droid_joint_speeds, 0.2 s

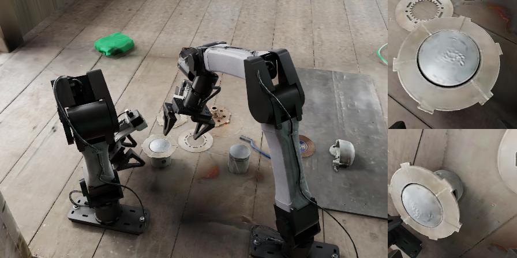R joints 44 117 99 -68 -23 14, 245 102 99, -24 33 -91, 45 -79 -41, 91. L joints 37 70 28 -51 48 95, 183 217 54, 41 -62 -68, -83 -56 1, 81. Camera -506 -101 787, 74 16 -66, 22 -98 0

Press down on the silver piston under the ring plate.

[0.05, 0.05, 0.03, 0.04, 0.01, 0.04, 0.00, 0.00, -0.01, 0.00, 0.00, 0.00, 0.00, 0.13]
